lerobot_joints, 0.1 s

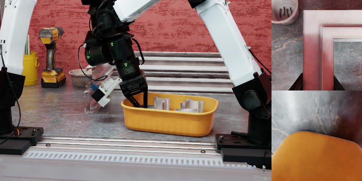R joints 66 119 88 -75 9 -29, 154 -25 48, 2 -34 -94, 99 11 -1, 9. L joints -28 110 90 -46 -12 -26, 418 122 131, 44 0 -90, 0 -100 0, 37. Camera -870 -114 351, 96 10 -24, 10 -99 0
{"right_j1.pos": 66.1, "right_j2.pos": 119.4, "right_j3.pos": 87.9, "right_j4.pos": -75.3, "right_j5.pos": 8.8, "right_j6.pos": -28.8, "right_grip.pos": 10, "left_j1.pos": -27.6, "left_j2.pos": 109.8, "left_j3.pos": 90.0, "left_j4.pos": -46.4, "left_j5.pos": -11.9, "left_j6.pos": -25.5, "left_grip.pos": 41}

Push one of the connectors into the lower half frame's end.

{"right_j1.pos": 65.8, "right_j2.pos": 116.1, "right_j3.pos": 90.2, "right_j4.pos": -80.1, "right_j5.pos": 8.7, "right_j6.pos": -29.2, "right_grip.pos": 0, "left_j1.pos": -28.3, "left_j2.pos": 110.5, "left_j3.pos": 90.3, "left_j4.pos": -46.4, "left_j5.pos": -13.1, "left_j6.pos": -25.7, "left_grip.pos": 0}
